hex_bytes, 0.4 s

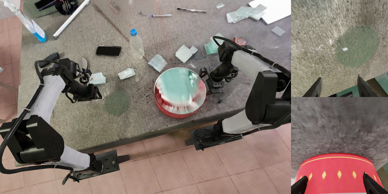R 230 717 309, -35 93 -9, 22 -1 -98, 89. L -310 681 247, 26 97 0, 97 -26 2, 56. Camera 776, -8 94 34, 100 9 0

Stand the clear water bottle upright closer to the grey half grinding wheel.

7B38138477DC8698040AC800800805800800800647
